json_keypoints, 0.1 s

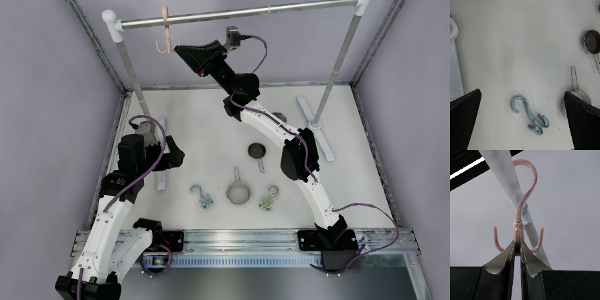R 398 148 525, 19 59 78, 88 25 -40, 6. L 244 232 222, 79 -26 -55, -7 -94 34, 91. Camera -164 15 973, 49 4 -87, 0 -100 -4
{"right": {"points": [375.8, 76.9, 431.1, 386.6, 144.8, 530.3, 409.5, 151.2, 520.0]}, "left": {"points": [149.1, 263.7, 288.3, 239.8, 179.9, 240.9, 247.8, 284.2, 202.6]}}

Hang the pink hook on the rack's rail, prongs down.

{"right": {"points": [370.7, 76.9, 431.4, 376.5, 153.0, 524.5, 393.9, 158.8, 516.5]}, "left": {"points": [149.1, 263.6, 288.4, 239.9, 179.9, 241.0, 247.8, 284.2, 202.8]}}
